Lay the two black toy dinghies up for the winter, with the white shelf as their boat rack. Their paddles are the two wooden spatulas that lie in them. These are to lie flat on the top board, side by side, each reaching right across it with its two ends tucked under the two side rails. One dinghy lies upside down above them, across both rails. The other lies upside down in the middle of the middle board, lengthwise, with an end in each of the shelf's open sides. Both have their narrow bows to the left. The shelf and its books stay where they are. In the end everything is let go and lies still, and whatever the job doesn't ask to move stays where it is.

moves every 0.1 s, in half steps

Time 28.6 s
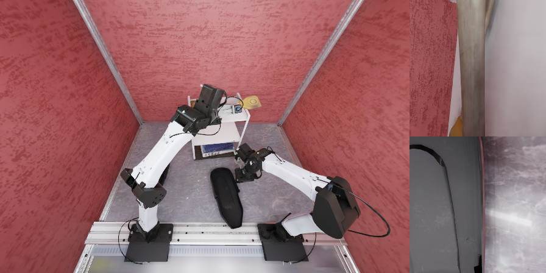C550 R549679321482598498596518520033 L515596373530547583517583447014

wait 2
R494520501 L499514512
R489542501 L497530526500504500490
R483568502 L496550542
R475582508 L497552550504508498490
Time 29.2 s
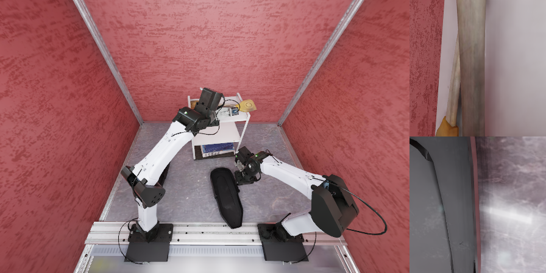C550 R549685319484599496597517519033 L513605378527551581516581444014

R472578511 L503532543506510495490
R473566517508500503500 L510512535509512491490
R477538522509500505500 L498496514508512494490
R481520520509500505500 L487500502505512497490
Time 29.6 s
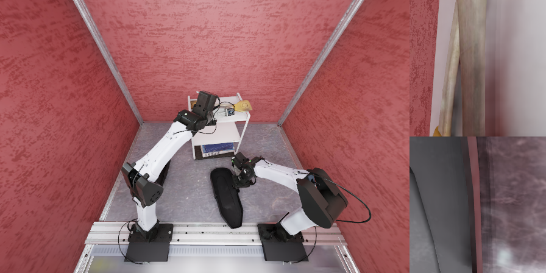C550 R547695319483599496597517519033 L511609384529548583516583446014

R488508517508500503466 L469502491500510500490
R492506511504500500466 L456504488498508501490
R494506505502500499486 L459504489498508501490
R494506505 L465508488498506501490
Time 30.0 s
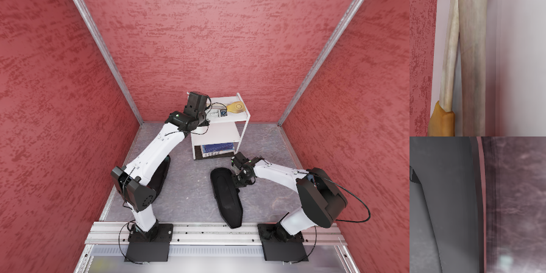C550 R546695320482598497596518519004 L503610383529549582515583446014

R495504507 L486500489501508502490
R496504506 L504496489501510502490
R498496505 L509494491501508502490
R500486504 L509494491500508500490
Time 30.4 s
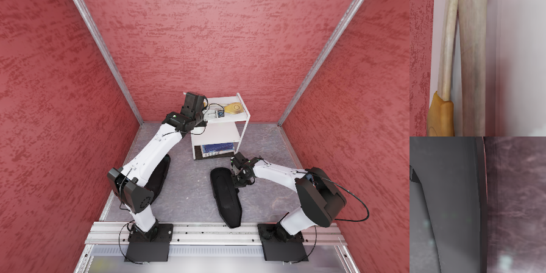C550 R545696320482598497596518520004 L501610383529549582513583446014

R500466504 L508490494500506500514
R499446503 L508484498500506500508
R498416505 L506484499500506500513
R498394501 L508498498498506501500
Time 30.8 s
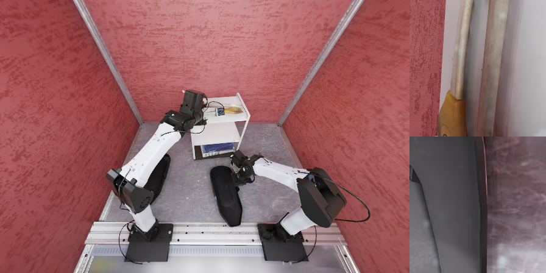C550 R545691321484599498597516520004 L501606383530547583514584448025

R495366509517502516496 L505506493496506502500
R494350514529502528496 L503510488495506504500
R493354523544502541496 L497502470495506504500
R490362534554502552496 L492492455495506504500
